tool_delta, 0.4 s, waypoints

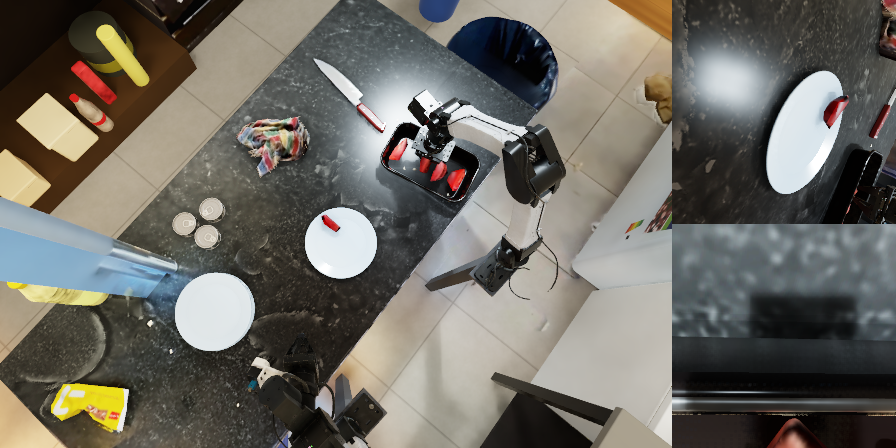R 263 1117 455, 2 100 -2, 89 -2 -45, 28. L -77 980 -47, -6 65 76, -7 -76 64, 19. Camera 1143, 0 97 23, 100 0 0

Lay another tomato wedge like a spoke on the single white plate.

R462492435501500493496 L500500500500500500501
